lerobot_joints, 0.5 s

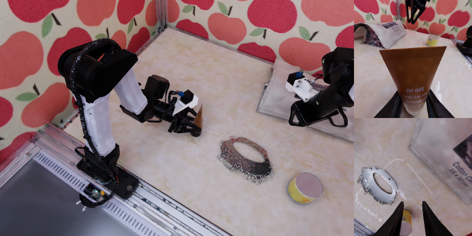R joints 22 116 104 -67 -6 -27, 399 -124 134, 14 17 -98, 76 -65 -1, 36. L joints -2 103 22 41 66 29, 282 139 57, 27 -92 -27, -94 -32 14, 40. Camera -96 -13 696, 47 29 -83, 52 -86 -1
{"right_j1.pos": 22.1, "right_j2.pos": 116.0, "right_j3.pos": 104.4, "right_j4.pos": -66.7, "right_j5.pos": -6.0, "right_j6.pos": -27.1, "right_grip.pos": 39, "left_j1.pos": -2.1, "left_j2.pos": 103.2, "left_j3.pos": 22.3, "left_j4.pos": 41.1, "left_j5.pos": 65.8, "left_j6.pos": 29.1, "left_grip.pos": 44}

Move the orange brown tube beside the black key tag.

{"right_j1.pos": 22.2, "right_j2.pos": 115.2, "right_j3.pos": 104.5, "right_j4.pos": -66.5, "right_j5.pos": -6.5, "right_j6.pos": -26.1, "right_grip.pos": 41, "left_j1.pos": -2.8, "left_j2.pos": 103.9, "left_j3.pos": 22.6, "left_j4.pos": 47.3, "left_j5.pos": 68.9, "left_j6.pos": 31.9, "left_grip.pos": 0}
